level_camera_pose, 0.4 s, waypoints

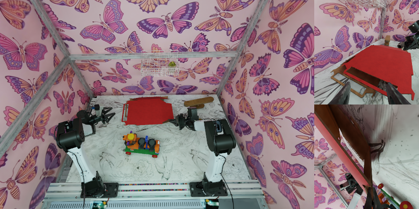R 91 835 528, -79 48 37, 18 77 -61, 2. L -325 757 563, 85 0 53, 53 -1 -85, 55. Camera 906, -1 77 63, 100 1 0
R523709382421548537518577439002 L419689391585500553553499415055

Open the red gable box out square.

R528709382416546529519574436000 L419689391585500553553499415056
